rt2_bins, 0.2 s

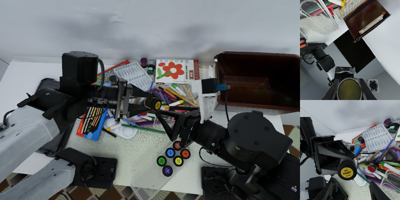R 159 -14 200, 50 79 -34, 43 -57 -70, 59. L 190 33 185, 7 -94 -34, 81 -14 57, 33. Camera 50 2 557, 36 8 -93, 8 -100 -5

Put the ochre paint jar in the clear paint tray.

0 128 128 128 127 129 128 94 128 128 128 128 129 129 194
